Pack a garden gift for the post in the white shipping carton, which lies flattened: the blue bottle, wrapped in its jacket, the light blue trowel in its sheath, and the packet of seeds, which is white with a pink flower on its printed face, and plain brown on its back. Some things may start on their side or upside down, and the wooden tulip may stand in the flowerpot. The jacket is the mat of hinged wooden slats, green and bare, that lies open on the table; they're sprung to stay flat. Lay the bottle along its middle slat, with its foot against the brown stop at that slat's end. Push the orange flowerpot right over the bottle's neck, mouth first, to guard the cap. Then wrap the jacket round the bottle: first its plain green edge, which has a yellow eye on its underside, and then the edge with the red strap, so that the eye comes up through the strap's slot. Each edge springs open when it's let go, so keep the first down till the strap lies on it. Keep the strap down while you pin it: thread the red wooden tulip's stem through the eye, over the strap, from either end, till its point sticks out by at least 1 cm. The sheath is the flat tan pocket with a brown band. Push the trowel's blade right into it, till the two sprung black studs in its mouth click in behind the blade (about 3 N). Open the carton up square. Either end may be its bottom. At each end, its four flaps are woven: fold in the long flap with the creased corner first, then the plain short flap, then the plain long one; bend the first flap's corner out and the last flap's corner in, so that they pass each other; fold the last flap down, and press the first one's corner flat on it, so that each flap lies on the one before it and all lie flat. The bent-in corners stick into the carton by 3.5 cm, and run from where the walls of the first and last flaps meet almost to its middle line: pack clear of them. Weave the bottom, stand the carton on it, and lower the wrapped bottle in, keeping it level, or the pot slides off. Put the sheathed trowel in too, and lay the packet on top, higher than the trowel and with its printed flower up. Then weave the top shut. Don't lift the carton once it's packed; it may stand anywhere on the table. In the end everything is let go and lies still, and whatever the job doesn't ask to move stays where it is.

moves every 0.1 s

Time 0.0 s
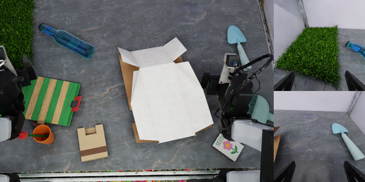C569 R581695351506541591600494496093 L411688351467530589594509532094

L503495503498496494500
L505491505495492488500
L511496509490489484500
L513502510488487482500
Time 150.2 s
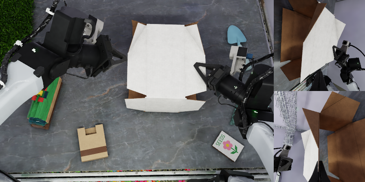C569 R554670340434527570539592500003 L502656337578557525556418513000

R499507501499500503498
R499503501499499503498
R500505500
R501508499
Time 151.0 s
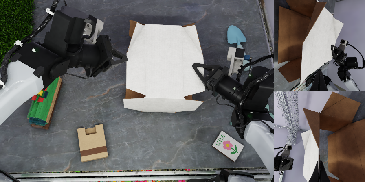C569 R553672341432523569534594502002 L502656337578557525556418513000

R503503500499502497498
R503503500499502497498
R503503500499502497498
R503503500499502498498
R503503500499502498498
R503503500
R503503500
R503503500
R503503500
R503503500
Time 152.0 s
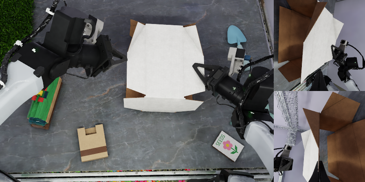C569 R553672341432524570535594501002 L502656337578557525556418513000

R502503500
R502503500
R501503500
R501503500
R501503500
R501503500 L506510503498499494500
R501503500 L511521507495497488500
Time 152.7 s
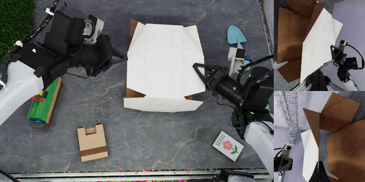C569 R553671341433524570535594501002 L502656337579556526555417512000

R501503500 L520520512497496489500
R501503500 L527512516500496493500
R501503500 L528501516503497495500
R501503500 L523497514504497496500
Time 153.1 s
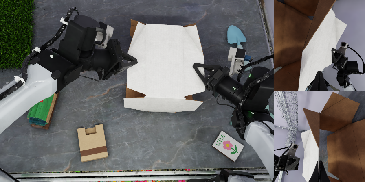C569 R553671341433524570535594501002 L510663339582551525549414515000

R501503500 L505508511502497497500
R501503500 L491522507500498499500
R501503500 L486528503
R501503500 L485535501
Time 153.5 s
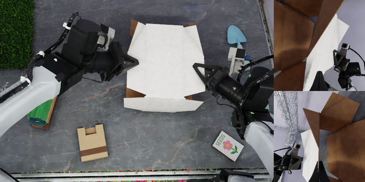C569 R553671341433524570535594501002 L511667339583550526548413515000

R501503500 L487532503
R501503500 L493533503500500500500
R501503500 L498539503500498501500
R501503500 L503541502499498502500
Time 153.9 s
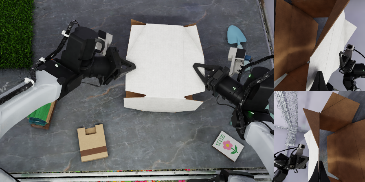C569 R553672341433524570535594501002 L509674340583549526547413515000

R501503500 L507541501499498502500
R501502500 L514530505500497501500
R501503500 L520520507501497500500
R501502500 L521516506501497500500
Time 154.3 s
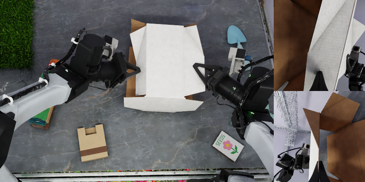C569 R554672341433524570535594501002 L513682341583548527546413514000

R500502500 L521514506500497500500
R500502499 L502505499499498501500
R500502499 L483498491498499501500
R500502499 L467491485497500501500
